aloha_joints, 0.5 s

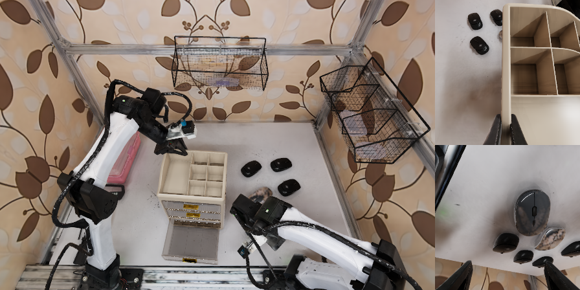R joints 54 65 48 -75 21 -79, 138 -217 111, 28 -21 -94, 74 67 6, 80. L joints -21 114 129 -92 38 69, 334 64 278, -5 -63 -77, -100 7 0, 9. Camera -129 -58 883, 63 1 -78, 1 -100 -1
[-0.365, 1.995, 2.251, -1.602, 0.659, 1.198, 0.10, 0.939, 1.126, 0.841, -1.310, 0.373, -1.376, 0.86]

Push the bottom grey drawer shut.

[-0.365, 1.995, 2.251, -1.602, 0.659, 1.198, 0.03, 1.437, 1.144, 0.841, -1.363, 0.417, -1.243, 0.88]
